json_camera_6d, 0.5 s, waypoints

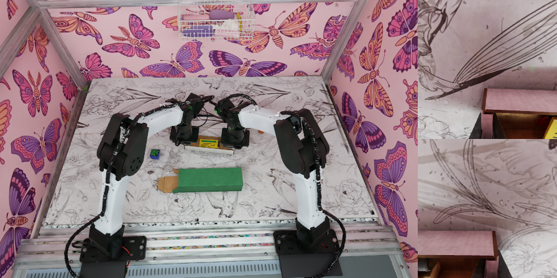R 98 30 1005, 1 43 90, 99 10 -6, 8. L -91 14 1014, -1 42 91, 99 11 -4, 8. Camera 877, 0 -54 -84
{"right": {"position": [0.098, 0.030, 1.005], "rotation": [0.118, -0.898, 0.425, 0.993, 0.101, -0.063], "gripper": 0.008}, "left": {"position": [-0.091, 0.014, 1.014], "rotation": [0.119, -0.902, 0.414, 0.993, 0.115, -0.036], "gripper": 0.008}}

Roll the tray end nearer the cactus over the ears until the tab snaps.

{"right": {"position": [0.098, 0.027, 1.002], "rotation": [0.116, -0.898, 0.425, 0.993, 0.099, -0.062], "gripper": 0.034}, "left": {"position": [-0.091, 0.012, 1.012], "rotation": [0.111, -0.905, 0.411, 0.994, 0.105, -0.037], "gripper": 0.034}}
